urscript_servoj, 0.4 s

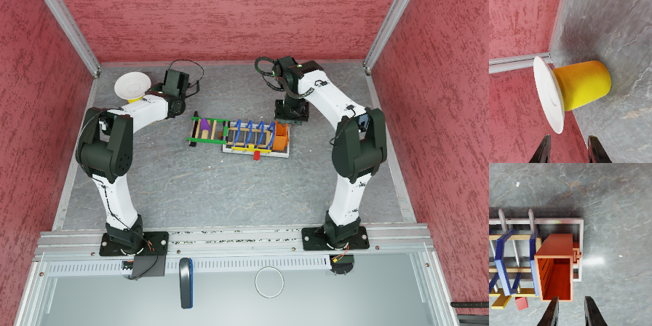R joints 21 106 92 -71 2 28, 346 -178 130, 8 -1 -100, -13 -99 0, 25. L joints -19 110 73 -17 -51 45, 470 280 129, 61 61 -51, -38 -34 -86, 33. Camera -195 -17 917, 46 -2 -89, -3 -100 0
servoj([0.3699, 1.8490, 1.6053, -1.2341, 0.0392, 0.4956]) # right
rq_move(190) # right
servoj([-0.3321, 1.9135, 1.2825, -0.2893, -0.8814, 0.7851]) # left
rq_move(170) # left

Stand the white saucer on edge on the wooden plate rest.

rq_move(189) # right
servoj([-0.3178, 1.8950, 1.2547, -0.2543, -0.8848, 0.7997]) # left
rq_move(167) # left
